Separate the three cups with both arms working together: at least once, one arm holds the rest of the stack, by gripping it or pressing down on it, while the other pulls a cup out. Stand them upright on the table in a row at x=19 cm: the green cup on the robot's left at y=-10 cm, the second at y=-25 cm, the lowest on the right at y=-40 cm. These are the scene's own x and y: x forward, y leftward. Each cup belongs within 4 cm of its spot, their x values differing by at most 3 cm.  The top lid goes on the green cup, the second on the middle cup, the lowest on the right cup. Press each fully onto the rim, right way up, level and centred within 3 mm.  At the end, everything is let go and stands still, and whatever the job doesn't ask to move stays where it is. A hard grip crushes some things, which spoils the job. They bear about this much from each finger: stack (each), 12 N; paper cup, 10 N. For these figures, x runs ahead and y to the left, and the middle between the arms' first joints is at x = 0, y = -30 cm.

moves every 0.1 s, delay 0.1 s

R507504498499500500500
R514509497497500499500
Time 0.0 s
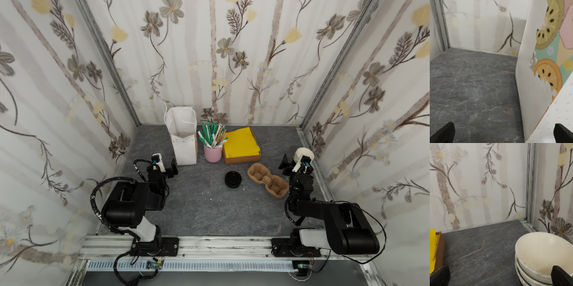C551 R600677372525500597597506475094 L436695377492519598599490510094

R524518494495501499500
R527524493493500498500
R520522494494498498500
R512518496496497498500
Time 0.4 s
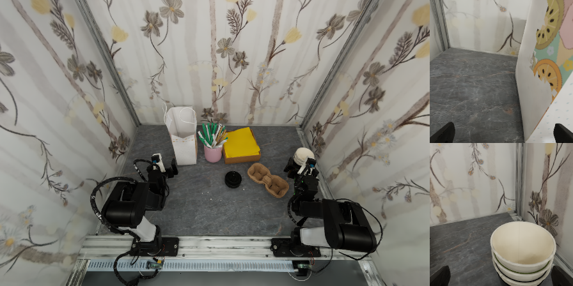C551 R610683369530507595595504470094 L436695377492519598599490510094

R507513498498496498500
R506513498498496498500
R507509498499497498500
R504505498501497498500
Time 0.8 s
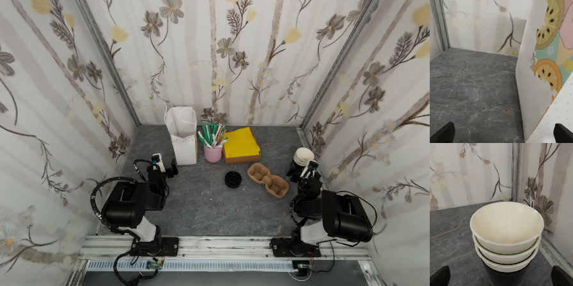C551 R614690368529513595596502471094 L436695377492519598599490510094

R501503499501498498500
R500503499501498498500
R500502500502498498500
R500503500501499498500
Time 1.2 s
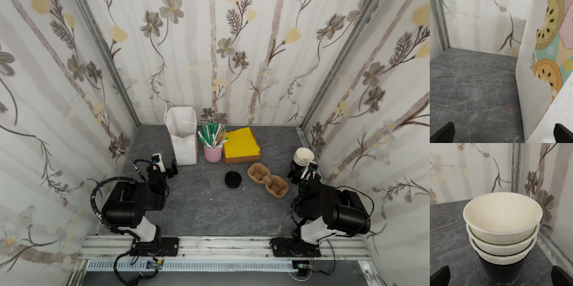C551 R615694368528515595596501472094 L436695377492519598599490510094

R500504500
R500500499502499498500
R500498499502499498500
R500495499503499498500
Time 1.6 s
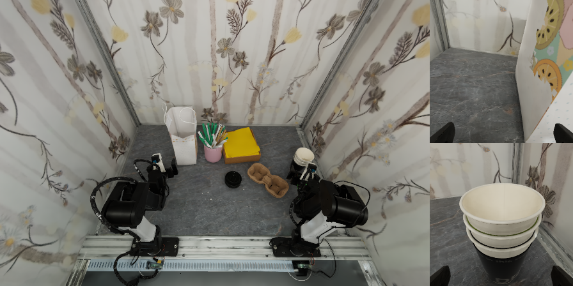C551 R615697368527517595596501472094 L436695377492519598599490510094

R500494500503499498500
R500495500
R500496499
R500497499
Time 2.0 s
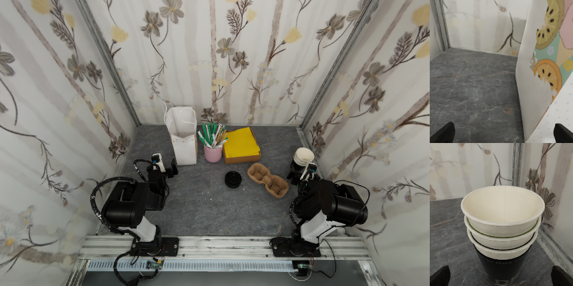C551 R615696368527515595596500473094 L436695377492519598599490510094

hold
hold
hold
hold
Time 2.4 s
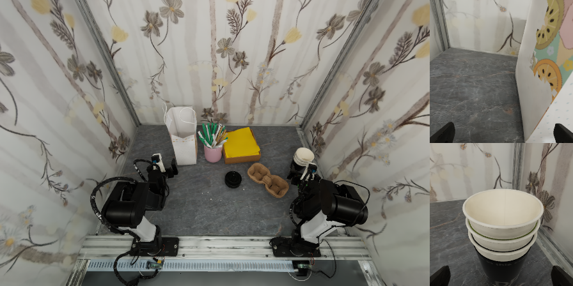C551 R615695368527513595596500473094 L436695377492519598599490510094

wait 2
R503504508
R506506517
R508505523
R508498525
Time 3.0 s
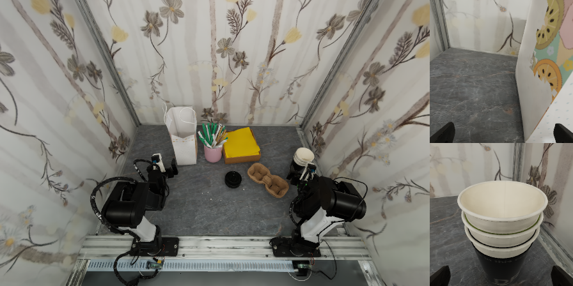C551 R616698370527517595596500473094 L436695377492519598599490510094

R506494522503501499500
R505495517
R504496515
R504498513
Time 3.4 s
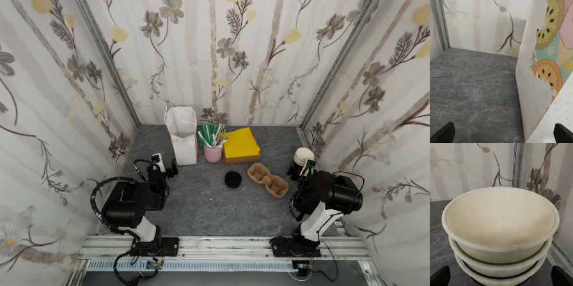C551 R618698375527515595596500473094 L436695377492519598599490510094

R503499513
R503499513
R503501512
R503502510
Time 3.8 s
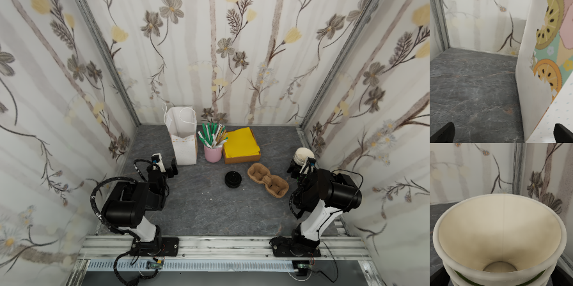C551 R619697378527513595596499473094 L436695377492519598599490510094

R502503507
R501503505
R501502504
R501501504
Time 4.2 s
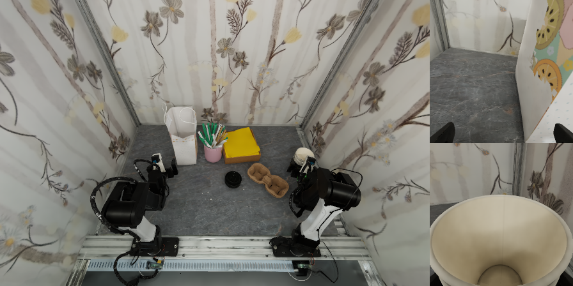C551 R619698379527513595596499473094 L436695377492519598599490510094

R502501504
R501501503
R501501502
hold
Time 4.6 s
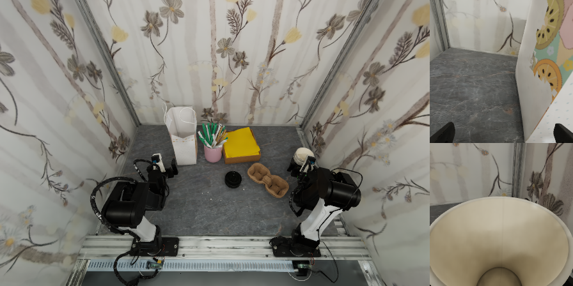C551 R620698380527514595596499472094 L436695377492519598599490510094

hold
hold
hold
hold
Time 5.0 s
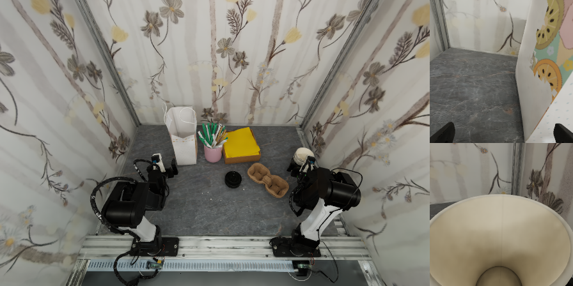C551 R620698380528515595596499472094 L436695377492519598599490510094

R500499500501500500486
R500499500501500500486
R499499500501500500492
hold
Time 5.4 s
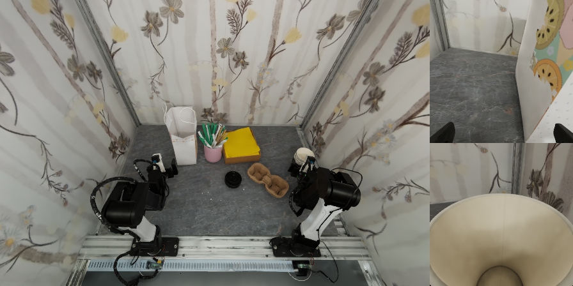C551 R620698380528515595596499472082 L436695377492519598599490510094

hold
hold
R500491500
R500484500
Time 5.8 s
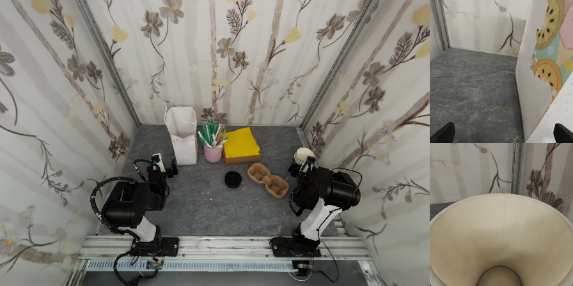C551 R620698380528514595596499472082 L436695377492519598599490510094

R500472500
R500460500
R500454501
R500457500
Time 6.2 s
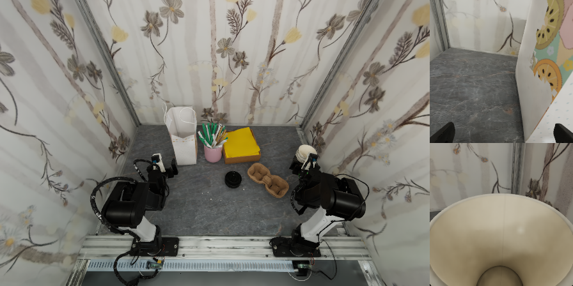C551 R620689381528512595596499472082 L436695377492519598599490510094

R500471499496500501500
R500482499494500502500
R500495499494500502500
R500500499495500501500
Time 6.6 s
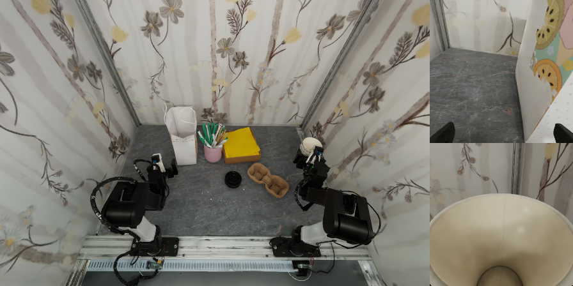C551 R620678381528511595596500472082 L436695377492519598599490510094

hold
R500495499
R500491499
R500489500
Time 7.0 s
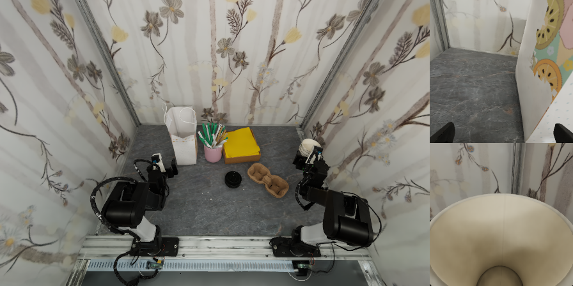C551 R619681381528517595596500472082 L436695377492519598599490510094

R500489500
R501491501
R501494500
R500498500
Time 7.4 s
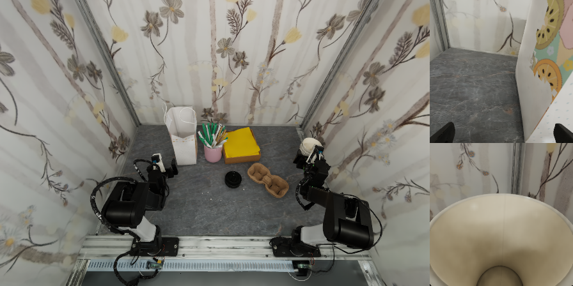C551 R619678381528515595596500472082 L436695377492519598599490510094

hold
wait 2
R494500496500496500500
R488501493500493501500
R475501485500486501500
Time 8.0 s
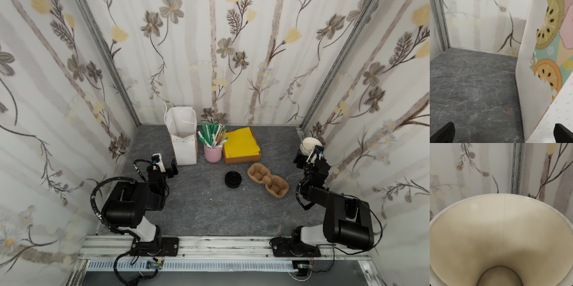C551 R619677381527514595596499473082 L436695377492519598599490510094

R464506479499480501500
R456512474497476501500 L506499496499503500500
R453513474496474501500 L512498492497505500500
R463515480496479501500 L513497492497505500500
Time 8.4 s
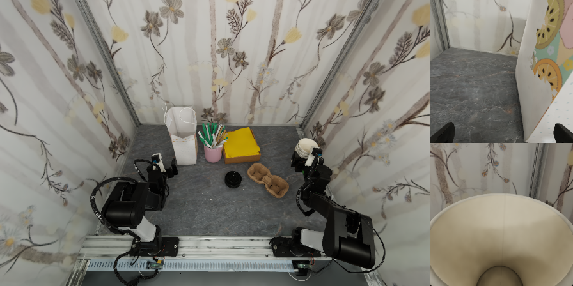C551 R610674375511510599599499489082 L436694376493520598599490510094

R463516480495478501500 L523497486495510501500
R461518478495477501500 L532501481492514501500
R466518479495480501500 L530504481491513502500
R464516478495480501500 L533505479490514503500
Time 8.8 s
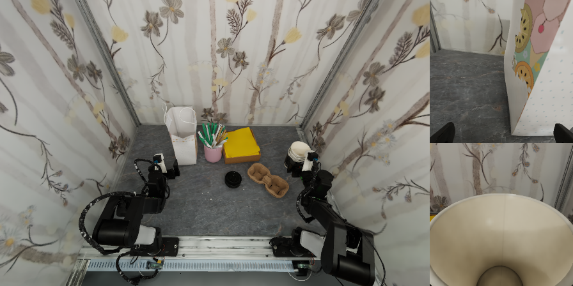C551 R599673370491510599600498509082 L442690373501520598599490502094

R464517478495479502500 L535510476487516504500
R465518478495480502500 L534511476487516504500
R463518477494479502500 L535509475487516504500
R460518476494478501500 L538510474486517505500
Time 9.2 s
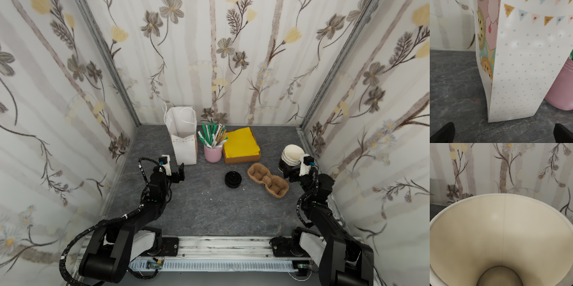C551 R591673364474509596597498526082 L451687367514525596599491488094

R464517477494479501500 L535507477487516505500
R461518475494478502500 L535500478489516505500
R461519474493478502500 L536499477489517506500
R463519475494479502500 L534500478490516506500
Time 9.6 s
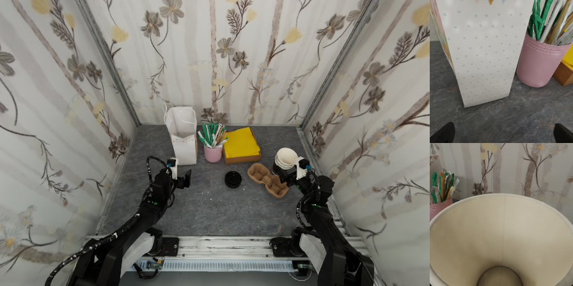C551 R581673359457510590590497543082 L463688359528535589596492473094

R462518475494478501500 L534498477491516506500
R462518474494478501500 L534497475491516507500
R465518475493480501500 L532496477492515506500
R465516474494479501500 L532493477493515506500
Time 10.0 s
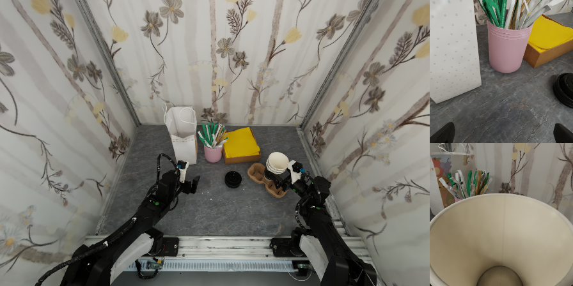C551 R570673353440510580580496560082 L474687352541544580590494457094

R464517473494479501500 L532494476493515507500
R467517475494480501500 L530494478494514506500
R466515474494480501500 L531493478495515507500
R466515473494479501500 L531494478494515508500
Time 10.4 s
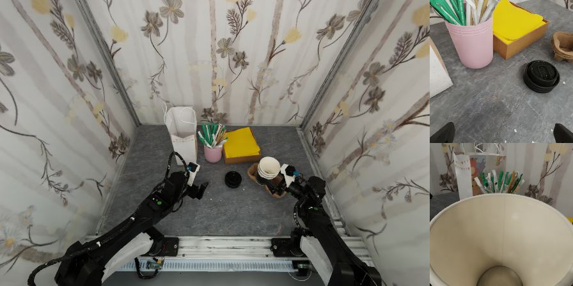C551 R560673347426511567567496574082 L485685345551551569582495443094

R469514475494481501500 L529493479495514507500
R468513475494480501500 L530491479496514507500
R467513474494480500500 L531492477496515508500
R470512476495481500500 L529493479496514507500
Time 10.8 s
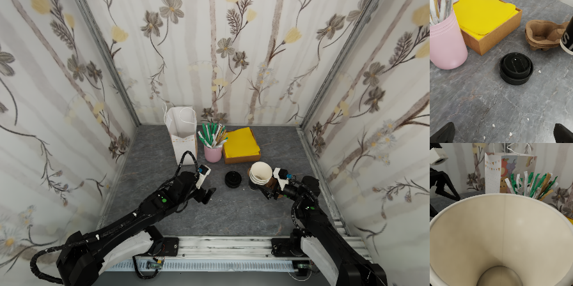C551 R550674341415511551551497586082 L495683338558558558572496431094

R471513477496481500500 L530492479496515508500
R472515478497481500500 L531492477496515508500
R474514480498482500500 L529492479497515507500
R482524483500485501500 L530492478497515507500
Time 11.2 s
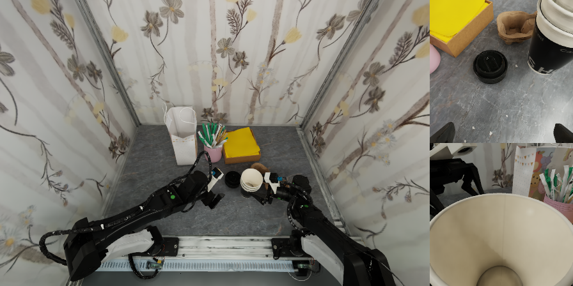C551 R540678334407514534534501594082 L506681332561564546561498421094

R490533487501489501500 L530494479497515507500
R494539487501491501500 L531494479497515507500
R496532487502492502500 L529500486498512505500
R497518489506493503500 L525505493499508504500
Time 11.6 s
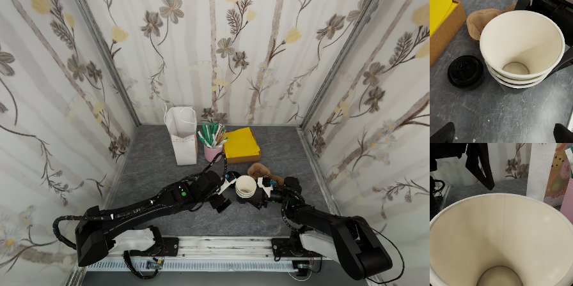C551 R537690332405517525526506596082 L516680326563570535549499413094

R498511491507494503500 L522507498499506503500
R499510490505495502500 L521503500500505501500
R499508490503495502500 L519496501501504499500
R500508489502496501500 L518493501502504497500
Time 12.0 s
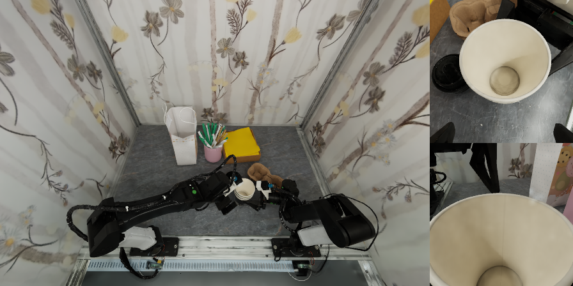C551 R536694332404514523523501597082 L520685325560574530546500411094

R500508489500496501500 L517493502502503497500
R501509488499496501500 L516495502502503497500
R501511489497497501500 L515495503502502497500
R501512488497497500500 L515495503502502497500
